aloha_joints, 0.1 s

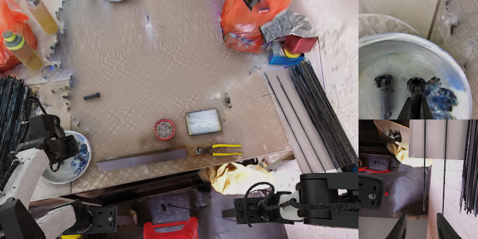R joints -100 80 55 -72 -17 -113, 17 -499 95, 31 7 -95, 21 -98 -1, 39. L joints 14 73 34 -33 -3 -7, 237 368 32, 28 11 -95, 36 -93 -1, 12. Camera -13 -10 851, 39 -2 -92, -6 -100 0
[0.242, 1.276, 0.599, -0.584, -0.044, -0.121, 0.13, -1.741, 1.398, 0.958, -1.263, -0.301, -1.970, 0.42]

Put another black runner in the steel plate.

[0.251, 1.274, 0.581, -0.583, -0.041, -0.104, 0.00, -1.741, 1.398, 0.958, -1.263, -0.301, -1.970, 0.42]
